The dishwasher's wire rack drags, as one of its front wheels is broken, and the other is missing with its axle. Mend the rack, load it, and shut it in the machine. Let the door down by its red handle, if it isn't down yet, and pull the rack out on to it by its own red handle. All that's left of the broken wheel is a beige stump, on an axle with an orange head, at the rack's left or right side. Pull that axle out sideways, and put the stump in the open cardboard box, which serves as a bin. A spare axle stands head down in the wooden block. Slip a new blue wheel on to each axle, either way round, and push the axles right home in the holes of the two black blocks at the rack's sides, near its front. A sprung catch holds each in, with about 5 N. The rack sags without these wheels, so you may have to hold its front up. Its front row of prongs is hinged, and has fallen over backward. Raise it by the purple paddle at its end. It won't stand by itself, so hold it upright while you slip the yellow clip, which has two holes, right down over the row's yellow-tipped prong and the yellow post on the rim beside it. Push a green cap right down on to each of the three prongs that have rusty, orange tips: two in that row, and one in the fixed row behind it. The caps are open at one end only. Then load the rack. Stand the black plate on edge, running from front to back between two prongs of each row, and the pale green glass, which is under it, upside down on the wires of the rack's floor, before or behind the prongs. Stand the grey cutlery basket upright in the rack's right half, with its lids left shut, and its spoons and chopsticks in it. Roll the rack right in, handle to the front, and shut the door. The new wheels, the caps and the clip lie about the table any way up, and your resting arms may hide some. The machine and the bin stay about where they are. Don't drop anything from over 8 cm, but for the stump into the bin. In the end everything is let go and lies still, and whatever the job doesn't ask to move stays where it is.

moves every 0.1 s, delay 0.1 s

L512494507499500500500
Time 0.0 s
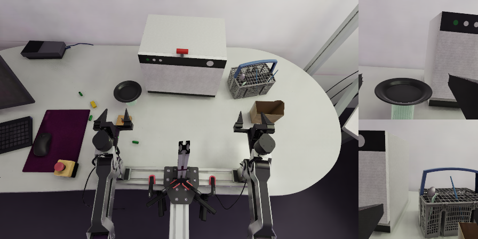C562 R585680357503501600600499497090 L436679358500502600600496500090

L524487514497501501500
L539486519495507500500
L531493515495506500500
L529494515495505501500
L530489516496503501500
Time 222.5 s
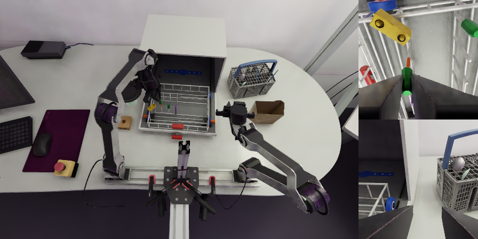C562 R567686373506536593600503493030 L481689378532593484527507596011

L501509500
L500510499
L500509499
L500509498
L500508498
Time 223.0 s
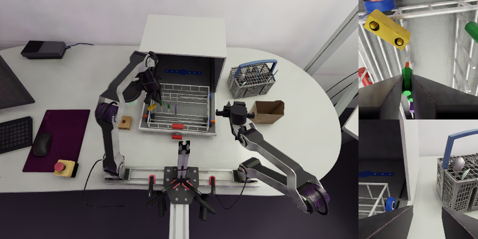C562 R567686373506536593600503493030 L481693378533593483527508596011

L499505499
L499502499
hold
hold
L500507499
L500513499
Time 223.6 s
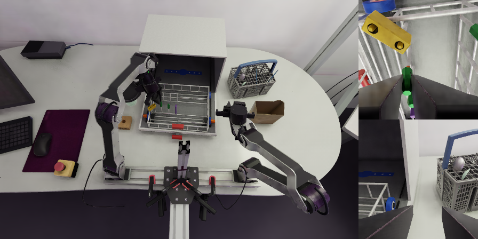C562 R567686373506536593600503493030 L481695378533593483527508596011

L499511498
L499505498
L499501499499500500517
L499501499499500500517
L499501499499501500514
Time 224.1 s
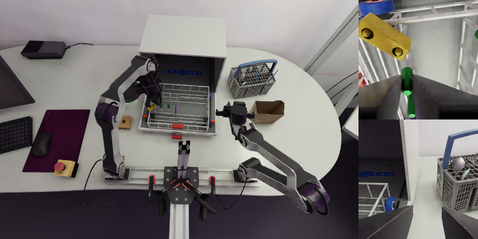C562 R567686373506536593600503493030 L481698377533593483527508596025

hold
hold
hold
hold
L498486500
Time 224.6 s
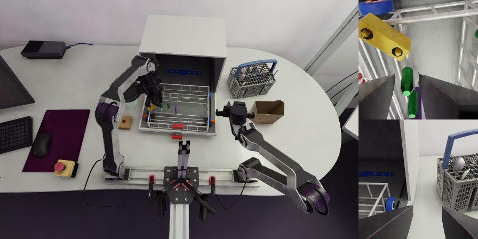C562 R567686373506536593600503493030 L481698377533593482528508596027

L496472501
L488472505507501498500
L479479507512501496500
L467490505516501495500
L461498503518502494500
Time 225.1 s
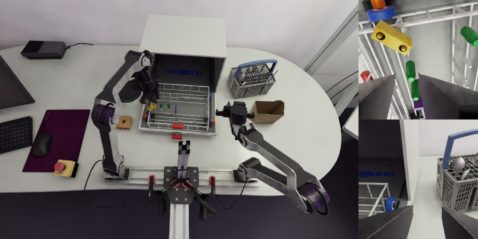C562 R567686373506536593600503493030 L477690378535593488532500595027

L472500499511500496500
L472501498511500496500
L468502501516503494500
L473503499511500496500
L471501499511499497500
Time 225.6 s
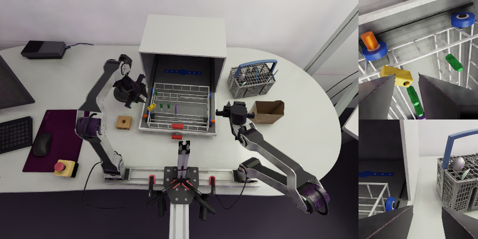C562 R567686373506536593600503493030 L460690379544590509534474591027

L468501501516503495500
L473502501511500496500
L470503500511499496500
L468503502516502495500
L472504500511499497500
